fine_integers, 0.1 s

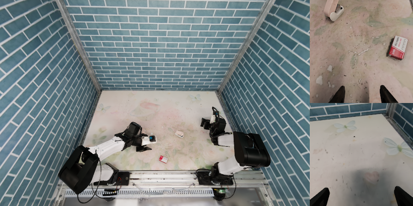R 373 -357 67, 87 -14 -47, -16 -99 -1, 94. L 186 85 62, 9 -69 -71, -99 -3 -10, 52. Camera -133 65 884, 63 -1 -77, -1 -100 1
37255,-35675,6748,26247,-2244,15731,9360,18551,8516,6179,17971,-18091,8294,5169

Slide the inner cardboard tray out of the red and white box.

37259,-35676,6754,26244,-2244,15735,9360,13748,4338,5200,14964,-20210,5847,5170
